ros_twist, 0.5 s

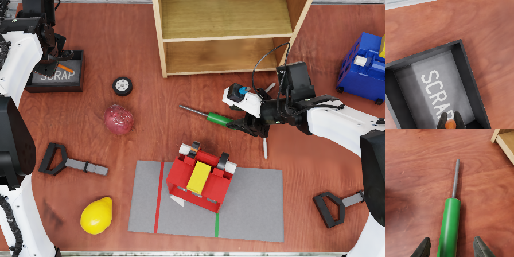R 380 -81 48, 19 74 -64, 97 -25 0, 45. L 522 383 80, 34 31 -89, 92 -31 24, 7. Camera 22 22 855, 37 0 -93, 0 -100 0

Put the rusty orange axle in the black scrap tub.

right_twist: {linear: {x: 0.000, y: 0.000, z: -0.001}, angular: {x: 0.00, y: 0.00, z: 0.00}}
right_gripper: {position: 0.046}
left_twist: {linear: {x: 0.000, y: -0.001, z: -0.005}, angular: {x: -0.01, y: 0.00, z: 0.00}}
left_gripper: {position: 0.000}
